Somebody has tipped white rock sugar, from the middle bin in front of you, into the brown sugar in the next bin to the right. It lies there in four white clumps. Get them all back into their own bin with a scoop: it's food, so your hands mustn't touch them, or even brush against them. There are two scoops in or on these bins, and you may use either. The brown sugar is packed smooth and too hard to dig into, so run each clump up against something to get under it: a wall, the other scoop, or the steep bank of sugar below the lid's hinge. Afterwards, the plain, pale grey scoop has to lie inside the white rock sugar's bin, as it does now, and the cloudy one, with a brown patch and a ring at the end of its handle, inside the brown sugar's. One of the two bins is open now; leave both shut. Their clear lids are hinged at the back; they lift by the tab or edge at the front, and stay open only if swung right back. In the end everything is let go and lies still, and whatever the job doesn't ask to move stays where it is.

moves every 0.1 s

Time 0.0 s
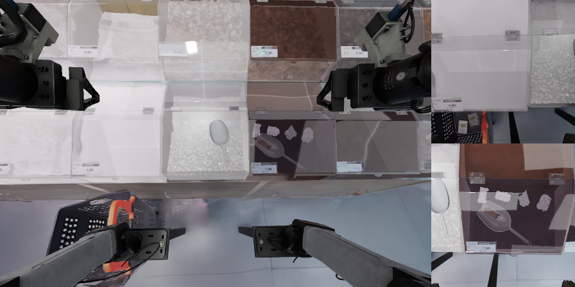C565 R568570309499588547600499503092 L433569308500588548600500499092

R503507504499501502477
R507513508499503503477
R514529516498506508490
R519542522497508512500
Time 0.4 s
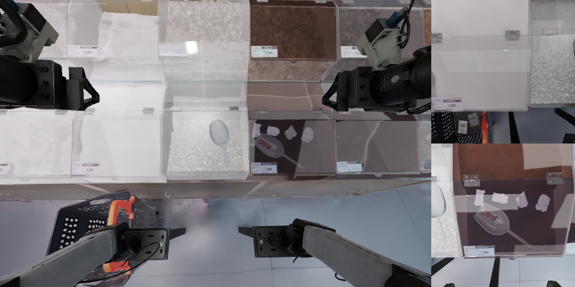C565 R571573311499588547600501500070 L433569308500588548600500499092

R523557521496511517500
R524566518496513521500
R525570509497515524500
R524571502498516525500
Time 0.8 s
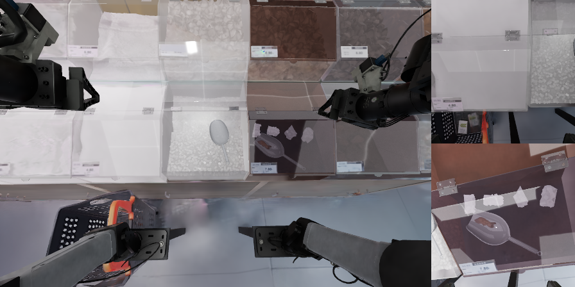C565 R584598317491589544596519482070 L433569308500588548600500499092

R521570494500516526500
R518569489501516527500
R509569482503518529500
R501569477505519530500
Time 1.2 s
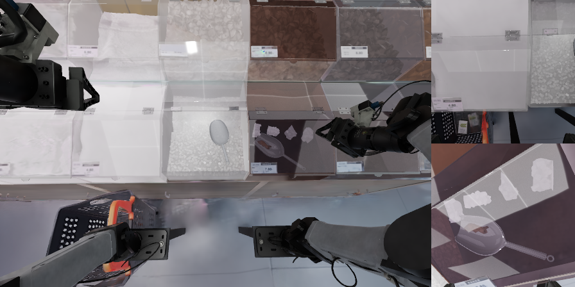C565 R593624312480585549583541463070 L433569308500588548600500499092

R493564468506521531500
R491560461508522532500
R483546457511525533500
R475534456514526534500
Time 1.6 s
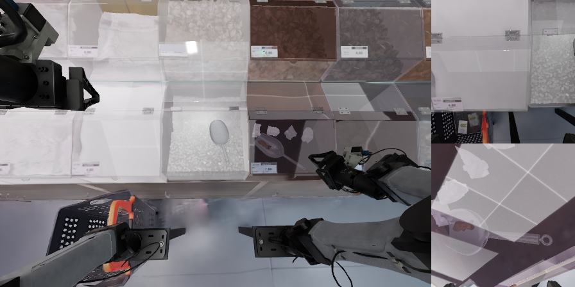C565 R591646297473574562554565447070 L433569308500588548600500499092

R467520465515523530500
R465512473516520526500
R469509492513513518500
R475509505510508512500
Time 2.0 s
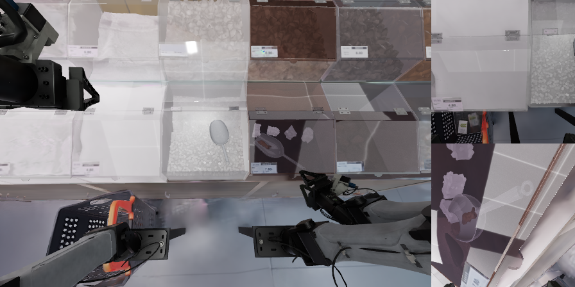C565 R583654288475560576529580447070 L433569308500588548600500499092

R482508516506504510500
R481508519502502511500
R484507518500502511500
R485507513499502511500
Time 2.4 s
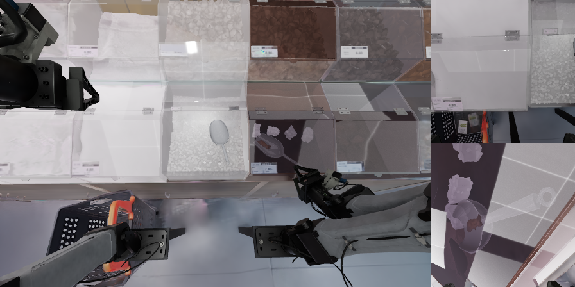C565 R580657294474555579528583451070 L433569308500588548600500499092

R489505506498502510500
R492503502498502507500
R496500501499501504500
R496500501
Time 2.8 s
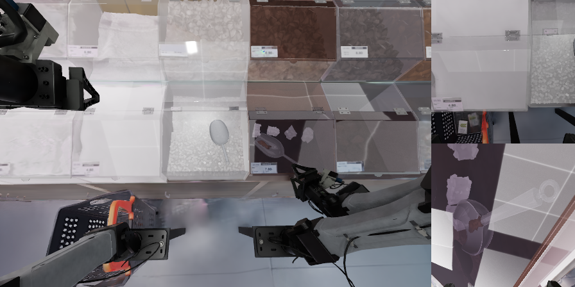C565 R578658295473555579522584450070 L433569308500588548600500499092

R496500500
R497500500
R497500500
R498500500
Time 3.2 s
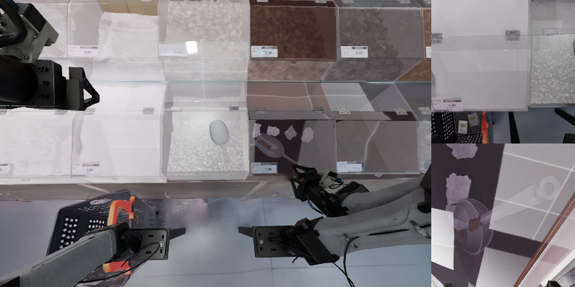C565 R578658295472555579521584449070 L433569308500588548600500499092

hold
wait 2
R498496502
R498493504
R498487503
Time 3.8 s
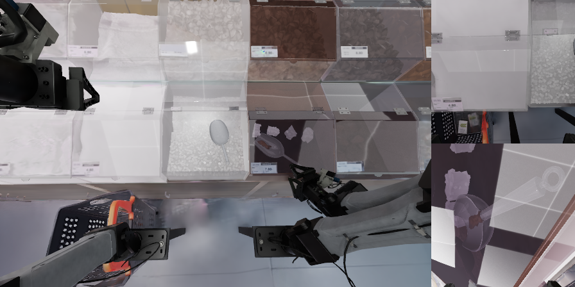C565 R576658295471555578520584449070 L433569308500588548600500499092

R502482501503500499500
R504478499505500499500
R504475497507499499500
R506467498511498498500
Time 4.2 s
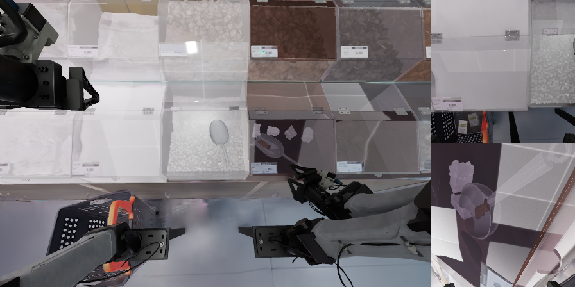C565 R574653293467555577513583446070 L433569308500588548600500499092

R509461499514497495500
R513454502516498492500
R515449503518498490500
R515442506518500488500
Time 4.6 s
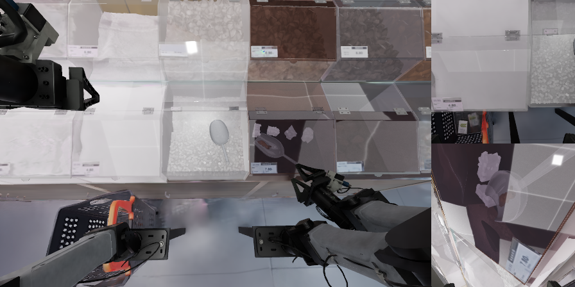C565 R573641290465547581510588453070 L433569308500588548600500499092

R515438507518502487500
R515438511517505487500
R513441513514508489500
R509446516509511493500
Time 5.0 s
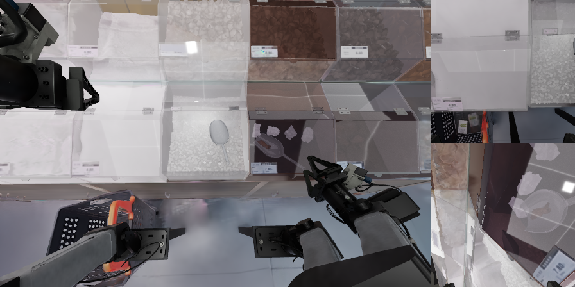C565 R575626292474539588521591465070 L433569308500588548600500499092

R505450517505513496500
R504457519500517498500
R507461522497521497500
R512462524498524496500
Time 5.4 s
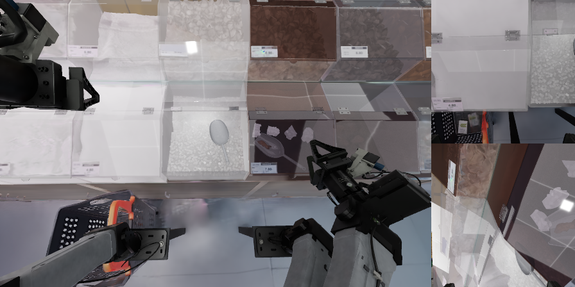C565 R571610300484537592529590469070 L433569308500588548600500499092

R517460525499527494500
R517461524502528493500
R515461524505528491500
R513461523507528489500
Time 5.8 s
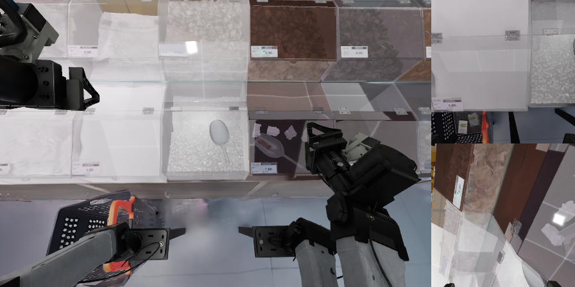C565 R568603307496538592531588465070 L433569308500588548600500499092

R511462522507527489500
R507463521508527488500
R502462520509526487500
R495461522509525486500
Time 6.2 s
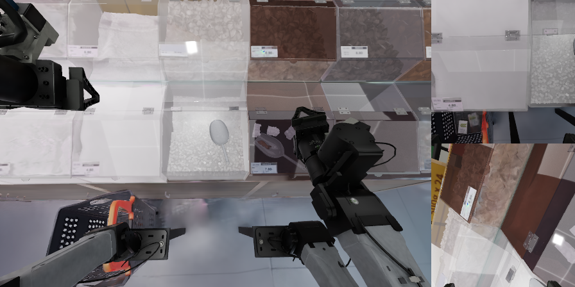C565 R560596316513534593538585464070 L433569308500588548600500499092

R492461523509526485500
R486463527509528483500
R482465529509530481500
R481470534509532480500
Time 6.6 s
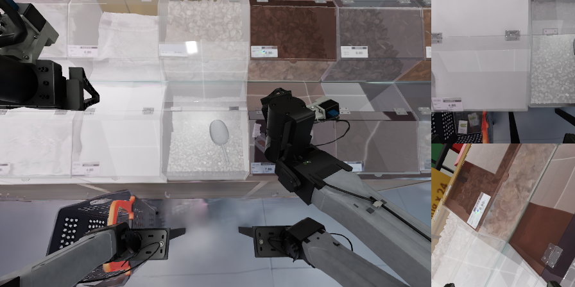C565 R547592329532528591547578459070 L433569308500588548600500499092

R482474537509534479500
R497483542503534475500
R511492545497534471500
R520489543489525468500
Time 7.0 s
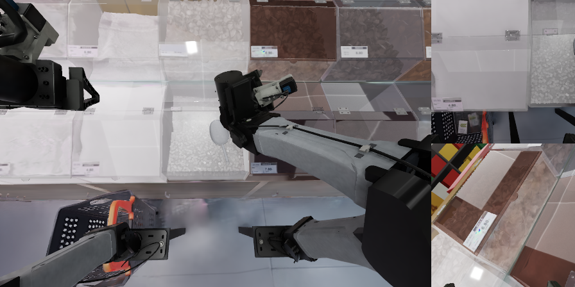C565 R540593346559517579554564446070 L433569308500588548600500499092

R522484540480517467500
R521478538475509468500
R516478541473503470500
R512487542473498474500
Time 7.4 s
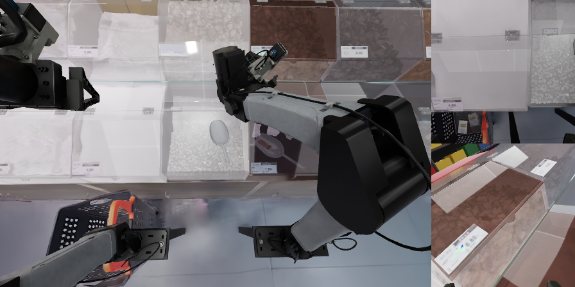C565 R544591359569516570565529429070 L433569308500588548600500499092

R509495544473494479500
R506501545475493483500
R504503546478493486500
R502506543481497486500
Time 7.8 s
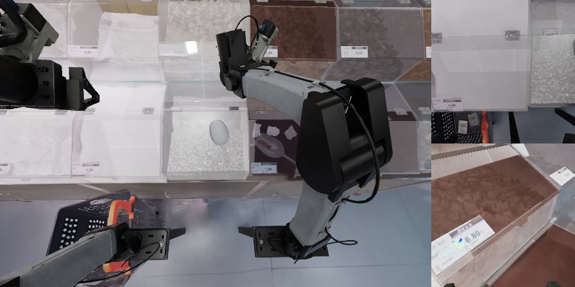C565 R545595373568525569572496431070 L433569308500588548600500499092

R501509539483501485500
R501509534487506483500
R503508529490509482500
R507501520494510484500
